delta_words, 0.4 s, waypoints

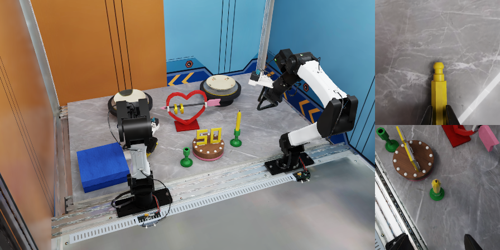R 291 698 1067, -57 81 13, 23 0 97, 60. L -159 903 1024, 22 86 45, 90 0 -45, 15. Camera 920, 0 60 80, 100 0 0

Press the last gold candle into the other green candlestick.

R right 0 close 1 L right 4 up 24 near 5 tipnear 2 ccw 2 tipright 3 close 15
